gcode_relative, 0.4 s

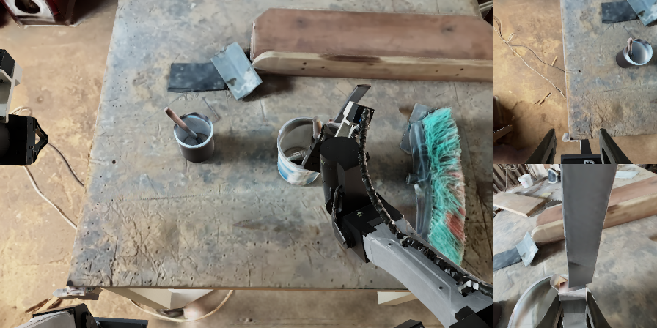R 387 -158 160, 90 1 -43, -11 -96 -25, 23. L 270 321 314, 46 -1 -89, -2 -100 1, 42. Camera 5 -17 864, 40 2 -92, 5 -100 0

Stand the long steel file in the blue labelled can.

T1 G91 G1 X-0.3 Y-0.6 Z-0.9 A0.0 B0.0 C0.0 S0.0
T2 G91 G1 X0.0 Y0.0 Z0.0 A0.0 B0.0 C0.0 S43.1
